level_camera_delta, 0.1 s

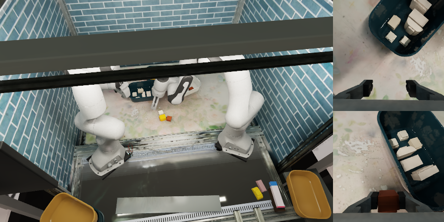R -78 1130 921, -20 96 17, 23 -12 97, 32. L -327 1073 936, -1 100 -1, 77 0 -64, 60. Camera 1191, 0 81 59, 100 0 0

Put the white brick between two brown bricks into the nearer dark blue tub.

R539442513498492495495 L572501479501472500493
